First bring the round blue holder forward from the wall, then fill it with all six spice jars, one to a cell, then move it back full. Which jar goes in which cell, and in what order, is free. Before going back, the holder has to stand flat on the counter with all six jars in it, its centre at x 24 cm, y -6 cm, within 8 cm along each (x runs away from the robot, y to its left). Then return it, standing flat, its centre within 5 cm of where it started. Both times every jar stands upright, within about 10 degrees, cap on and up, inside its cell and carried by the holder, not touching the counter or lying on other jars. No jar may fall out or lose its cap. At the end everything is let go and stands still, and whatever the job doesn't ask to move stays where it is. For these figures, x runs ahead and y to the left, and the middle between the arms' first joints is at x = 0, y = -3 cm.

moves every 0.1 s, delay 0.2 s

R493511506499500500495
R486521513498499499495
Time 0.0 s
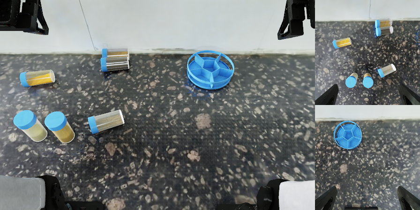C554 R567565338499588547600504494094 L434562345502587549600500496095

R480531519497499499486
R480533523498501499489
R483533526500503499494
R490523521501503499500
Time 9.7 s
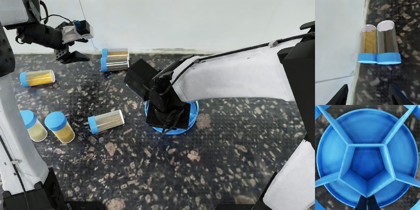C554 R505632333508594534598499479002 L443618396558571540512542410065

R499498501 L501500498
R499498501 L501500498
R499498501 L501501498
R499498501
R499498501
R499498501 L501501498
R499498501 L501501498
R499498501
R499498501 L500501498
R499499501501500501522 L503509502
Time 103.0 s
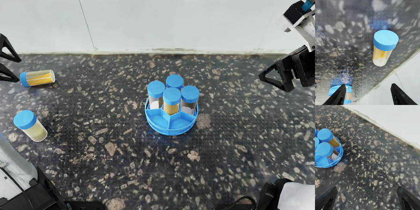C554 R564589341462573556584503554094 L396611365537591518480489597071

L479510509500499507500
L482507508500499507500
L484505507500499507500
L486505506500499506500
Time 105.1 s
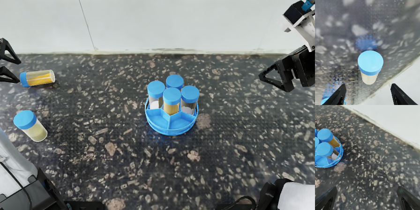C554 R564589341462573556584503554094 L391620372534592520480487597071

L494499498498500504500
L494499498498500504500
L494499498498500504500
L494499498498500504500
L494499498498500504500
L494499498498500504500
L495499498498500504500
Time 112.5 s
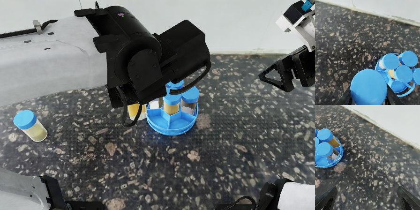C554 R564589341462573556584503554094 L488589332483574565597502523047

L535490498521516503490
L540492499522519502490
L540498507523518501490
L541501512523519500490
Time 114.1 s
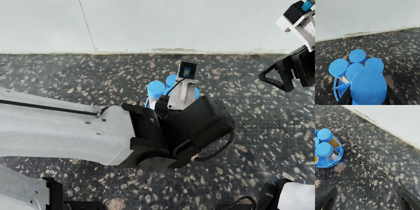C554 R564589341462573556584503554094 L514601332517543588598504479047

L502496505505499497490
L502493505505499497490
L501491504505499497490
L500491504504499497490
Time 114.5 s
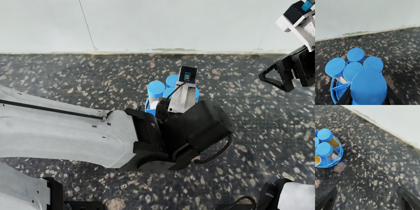C554 R564589341462573556584503554094 L515603332518542589597504478047

L499491504504498497490
L499491504504498497490
L499491503504498497490
L499491504504498498490
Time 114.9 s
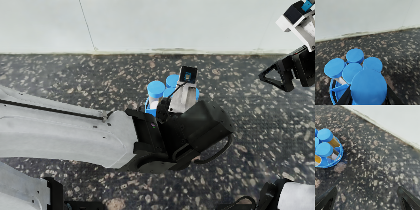C554 R564589341462573556584503554094 L515603332519542589597504478047

L499491504504498498490
L499491504504498497490
L499491504504498497490
L499491504504498497490
L499491504504498497490
L499491504504498497490
L499492503503499498490
L499494502
L499495501
L499496501
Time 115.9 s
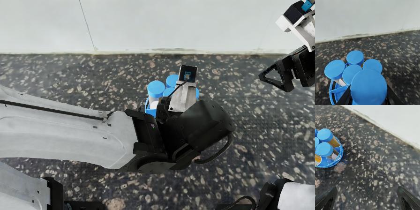C554 R564589341462573556584503554094 L515601333519540590598503479047

L499496500
L499496500
L499497500
L499497500
L499497501
L499497501
L499497500
L497499499502500500490
L495501498
L494503498503499500490
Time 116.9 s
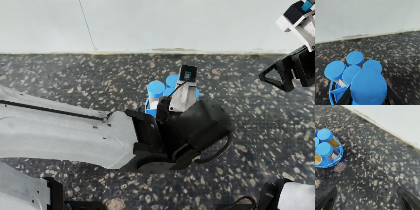C554 R564589341462573556584503554094 L515601333519539590598503479047

L496500499503499500490
L500499499503500499490
L502500498503500499490
L502503498
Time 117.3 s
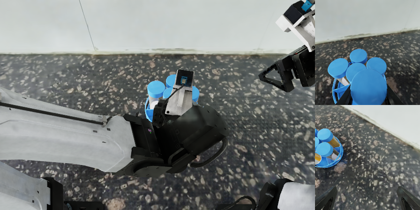C554 R564589341462573556584503554094 L513603333517538591598505480047

L501505499
L501504499
hold
hold
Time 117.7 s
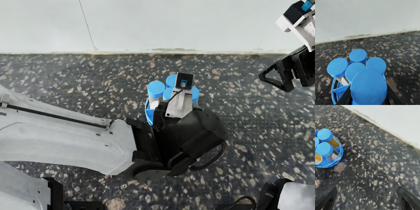C554 R564589341462573556584503554094 L513604333517536592598504480047

hold
hold
hold
hold
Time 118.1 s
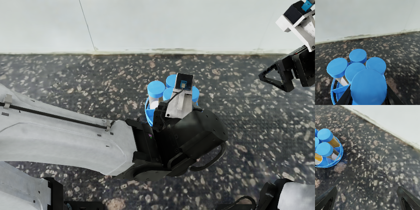C554 R564589341462573556584503554094 L514604332517536592598504480047

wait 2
L500502500
L500505500
L500507500
L500507500
L500507500
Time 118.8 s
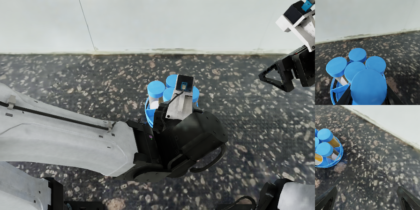C554 R564589341462573556584503554094 L514605332517536592598505480047

L501506500
L501505500
L501505501
L501505501
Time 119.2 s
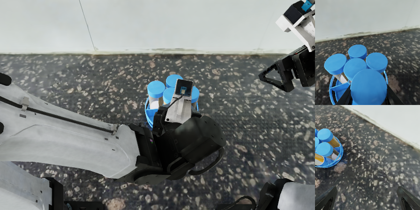C554 R564589341462573556584503554094 L513609332517536592598505480047

L501506501
L501507501
L501507501
L501505501
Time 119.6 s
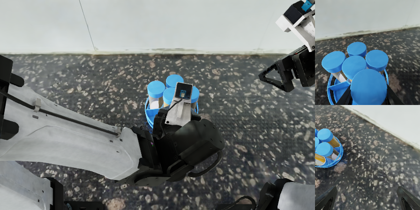C554 R564589341462573556584503554094 L513611332517536592598505480047

L501505501
L501505501
L501504501
L500502501
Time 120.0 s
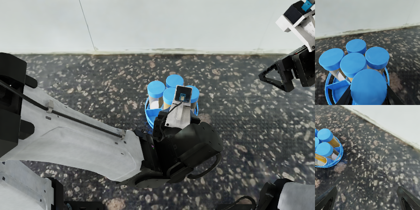C554 R564589341462573556584503554094 L513613332517536592598505480047

hold
hold
hold
L500500501
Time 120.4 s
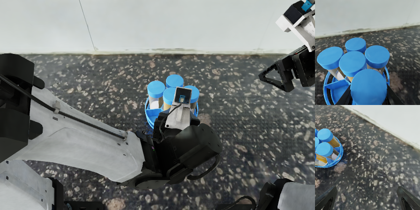C554 R564589341462573556584503554094 L513614332517536592598505480047

L500501501
L500501501500500500514
L500502501500500500511
L500501501500500500510
hold
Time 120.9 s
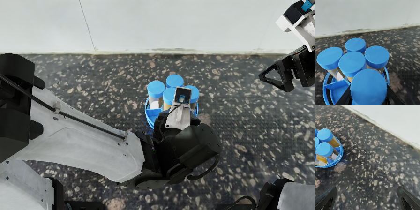C554 R564589341462573556584503554094 L514614332518535592598504480053

L499502500
L499502500
L497489495
L496475489
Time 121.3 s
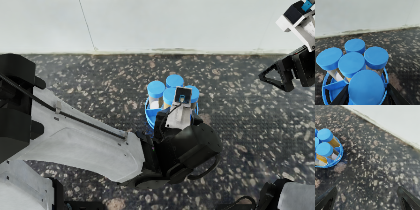C554 R564589341462573556584503554094 L514613332518535592598504480058

L491463483498499501500
L488453481497498499500
L480464485495496501500
L472481488493495504500
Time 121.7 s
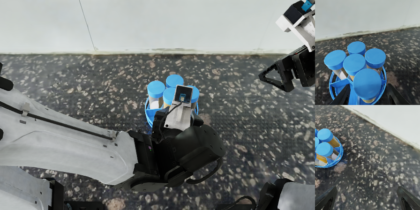C554 R564589341462573556584503554094 L513604328519535592598503478058

L460496491490495506500
L454499491488496506500
L453497492487496503500
L451501492485497503500
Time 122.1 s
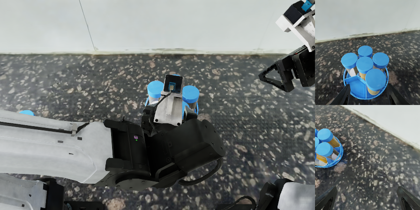C554 R564589341462573556584503554094 L505598325515540590598504482058

L448508492483497505500
L447511491482497506500
L457512490484498505500
L458513489484499505504
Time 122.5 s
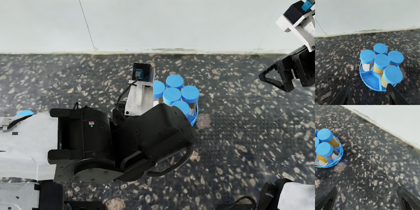C554 R564589341462573556584503554094 L491595325512549586599501486058

L456513488483500505500
L450511489482499505500
L460510488484501505500
L462511487483502505506
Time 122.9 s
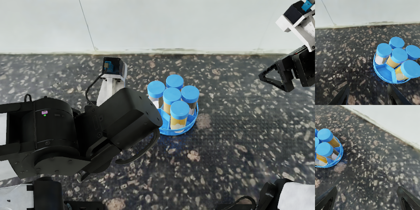C554 R564589341462573556584503554094 L477595325507558581600500491061

L462511486482503505506
L456508486482503504500
L468505486485505502500
L472503485485507501506
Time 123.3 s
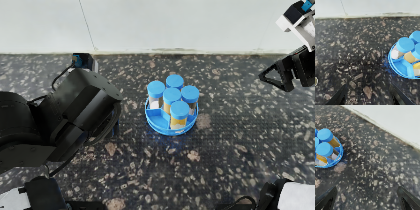C554 R564589341462573556584503554094 L462597324501568573600502497066

L473501486484508500506
L467497486484507498500
L479495487488509497500
L485496487488513496500
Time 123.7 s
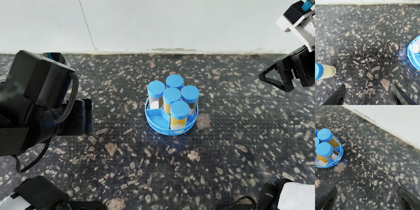C554 R564589341462573556584503554094 L447599322493578563600505504072

L485496488488514495500
L475496490487511495500
L485495493490512495500
L488495494492514494500
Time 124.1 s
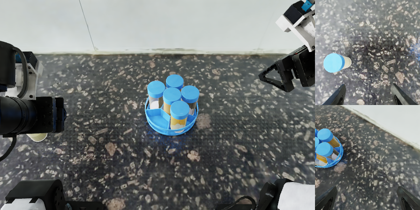C554 R564589341462573556584503554094 L433599320490586551599506508072

L485493496493513494500
L475491496492509495500
L478493499493509495500
L483494500495509495500
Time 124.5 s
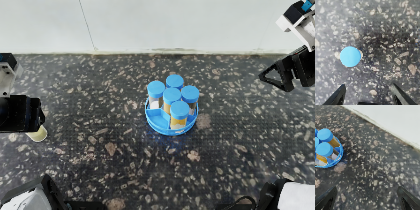C554 R564589341462573556584503554094 L425600318493591541600505504072

L492499506498507496500
L497501511501506496500
L501502515503504497500
L502499513504503497500
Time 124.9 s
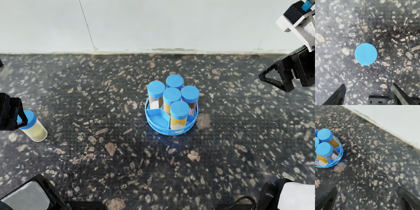C554 R564589341462573556584503554094 L416602318497595530600503500072

L503500513504502497500
L504501511504501497500
L505503511503501496500
L505504510503501496500
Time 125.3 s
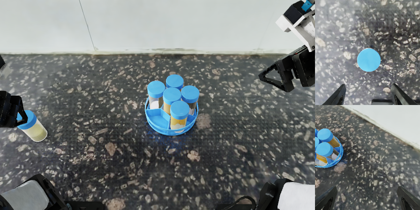C554 R564589341462573556584503554094 L414603321497595531600504498072

L505505509502500496500
L505505509503500496500
L506503507502499496500
L506501505502499495500
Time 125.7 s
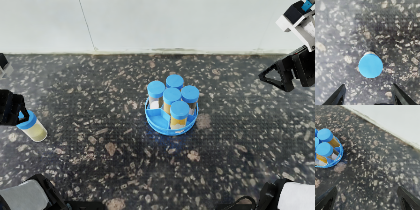C554 R564589341462573556584503554094 L414605323497595532600504496072

L506499503502499495500
L507499502502499495500
L507498502502499495500
L508498501502499495500
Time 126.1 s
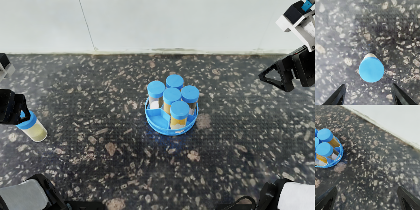C554 R564589341462573556584503554094 L414606324497595532600505496072

L507498501502499495500
L508498501502499495500
L508498501502499495500
L508498501502499495500
L508498501502499495500
L508498501502499495500
L508498501502499495500
L508498501502499495500
L507498501502499495500
L508499501502499496500
L508499501502499496500
L508498501502500496500
L507497501502500496500
L507497501502500496500
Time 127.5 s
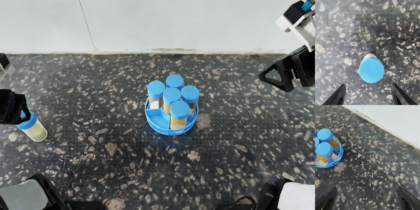C554 R564589341462573556584503554094 L414606324497595532600504497072

L507497501502500496500
L507497501502500496500
L507497501502500496500
L506497501502500496500
L505498501501500497500
L504498500
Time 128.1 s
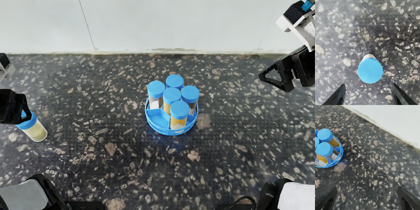C554 R564589341462573556584503554094 L415606325499595533600502496072

L502498500
L502498500
L501498500
L501505502
L501513505
L501522508
L501526510
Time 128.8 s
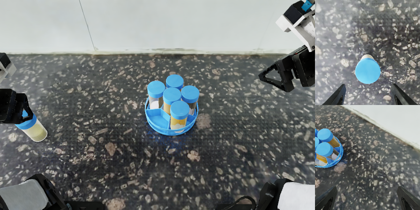C554 R564589341462573556584503554094 L415607325500594533600501496072

L498526512
L496524513
L496515511502499502500
L496508509502499502500
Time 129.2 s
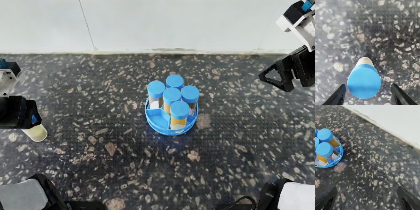C554 R564589341462573556584503554094 L416616327502595532600499496072

L496502506502499502500
L496501504
L498502501
L498503501
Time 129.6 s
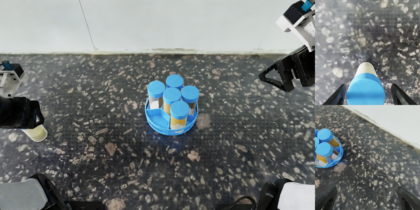C554 R564589341462573556584503554094 L416617328501594533600500496072

L499503500499499501460
L499503500499499501460
L499503500499499501460
L499503500499500501460
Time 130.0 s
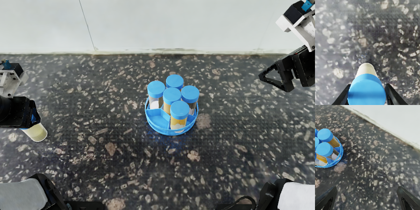C554 R564589341462573556584503554094 L416617329501594534600500497048

L498503500499500501460
L498502500499500501460
L498488499
L497474499
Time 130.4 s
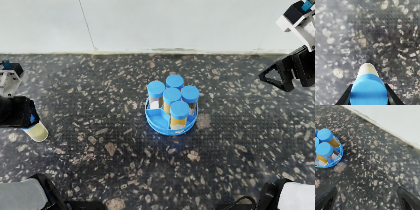C554 R564589341462573556584503554094 L416617329501594534600500497048

L504463500500502501490
L510457502501504501490
L519467500500506501490
L524477498499506500490
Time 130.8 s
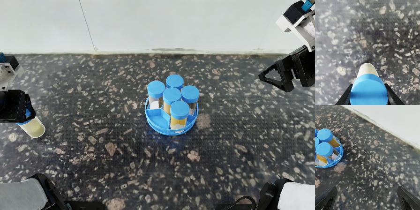C554 R564589341462573556584503554094 L416609330501594535600501495048

L532485498498508500490
L537486499498509500490
L534486501500508501490
L533486502501507502490
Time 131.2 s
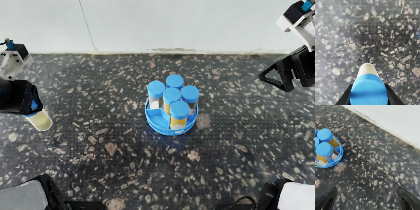C554 R564589341462573556584503554094 L428604330507594533599499483048

L534487502501507502490
L537487504501508502490
L524489504501504502490
L523489505501504503490
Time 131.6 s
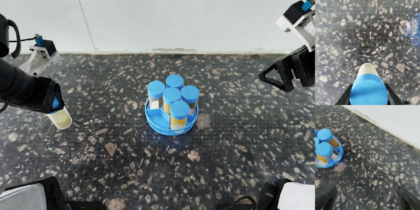C554 R564589341462573556584503554094 L442602330512594531595498469048

L527489505502505503490
L536489507502508503490
L525491506502504502490
L523492508501503502490
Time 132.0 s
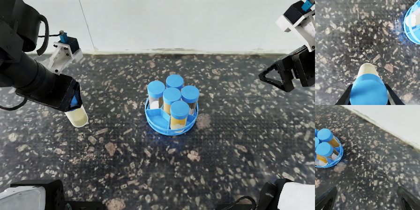C554 R564589341462573556584503554094 L451600330514594530592499461048

L527491509502504502490
L537489511503508502490
L527491510503505502490
L526490512504504502490
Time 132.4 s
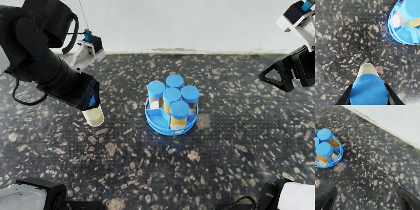C554 R564589341462573556584503554094 L464599330517595526586498450048

L530490512504506501490
L540489513505509501490
L530490513505506500490
L530491513505505500490
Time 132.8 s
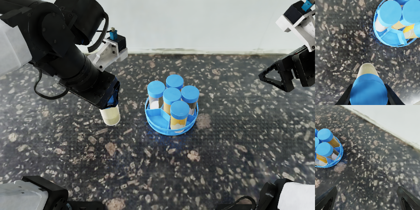C554 R564589341462573556584503554094 L473599330519595524582498443048

L533490514505506500490
L542490514505509500490
L532491513505507500490
L529492513505506500490
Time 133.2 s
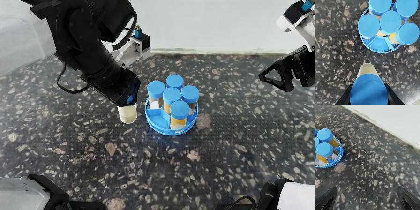C554 R564589341462573556584503554094 L484598331521595522576498434048

L528492512504505500490
L529493512504506500490
L524499511504505500490
L517503511504503500490
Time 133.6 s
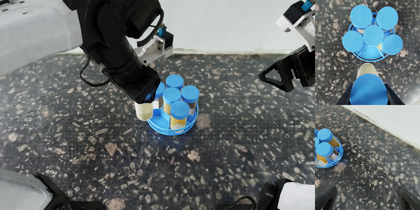C554 R564589341462573556584503554094 L495597332523595520568499427048

L511502510504502500490
L509504510504501500490
L506505509504500500490
L504508508504500500490
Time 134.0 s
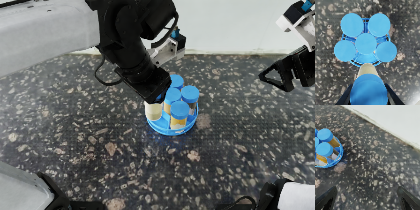C554 R564589341462573556584503554094 L499599333524595520566499425048

L503511506503500501490
L502512505
L503510506503500501490
L502510506503500501490
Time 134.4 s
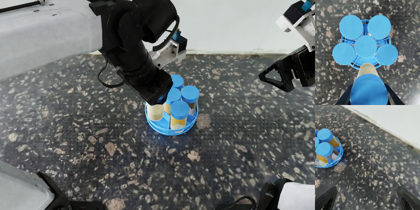C554 R564589341462573556584503554094 L499601333525595520566499425048

L502507506503500501490
L502505506503500501490
L502503506503500501490
L501503505
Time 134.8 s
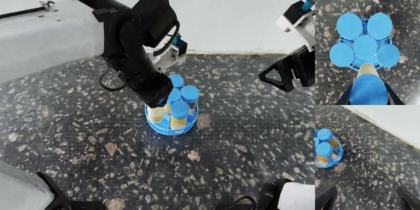C554 R564589341462573556584503554094 L500603333525595521566499425048

L501503504
L500503504
L500503504
L500503505
L500503505
L500502505
L500502505
L500502505
L500502505
L500502505
L500502504
L500502503
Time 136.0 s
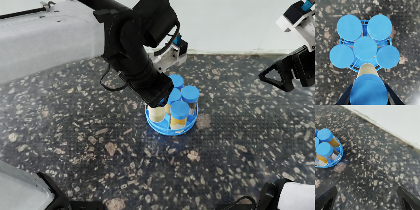C554 R564589341462573556584503554094 L500603334525594521566499425048

L500501502
hold
hold
hold
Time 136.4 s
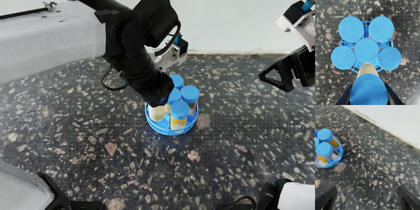C554 R564589341462573556584503554094 L500603334525594522566500425048

L501502501501500499490
L503503503
L502504502502500497490
L501503501503500496490
L500504500502500496490
L500499501502500496490
